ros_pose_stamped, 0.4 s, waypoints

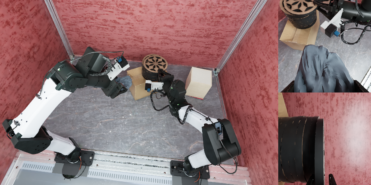R 424 -104 264, 91 42 0, 0 0 100, 19. L 238 75 369, 44 -53 -72, -76 -65 1, 74. Camera -159 -31 904, 56 3 -83, 10 -99 3
right_pose: {position: {x: 0.4241, y: -0.1041, z: 0.2637}, orientation: {x: 0.378, y: 0.597, z: 0.596, w: 0.381}}
right_gripper: {position: 0.0195}
left_pose: {position: {x: 0.2381, y: 0.0751, z: 0.3688}, orientation: {x: 0.844, y: -0.386, z: 0.337, w: 0.160}}
left_gripper: {position: 0.0735}

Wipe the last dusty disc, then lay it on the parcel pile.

right_pose: {position: {x: 0.4188, y: -0.1069, z: 0.2629}, orientation: {x: 0.377, y: 0.595, z: 0.599, w: 0.380}}
right_gripper: {position: 0.0505}
left_pose: {position: {x: 0.2398, y: 0.0661, z: 0.3047}, orientation: {x: 0.837, y: -0.383, z: 0.356, w: 0.164}}
left_gripper: {position: 0.0322}
